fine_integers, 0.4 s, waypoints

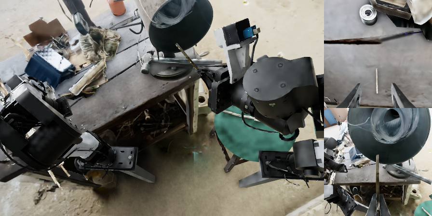R 124 -19 351, 68 65 -34, 59 -76 -27, 4. L 144 497 57, 15 20 -97, 51 -85 -9, 46. Camera -122 -3 708, 41 17 -90, 7 -99 -15
12438,-1901,35127,-21245,-5131,-13218,436,14378,49734,5685,-28720,-7820,-2992,4556

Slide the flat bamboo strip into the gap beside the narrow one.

13011,-1514,34543,-21758,-5157,-13145,336,14324,49789,5232,-28975,-7920,-2578,4494
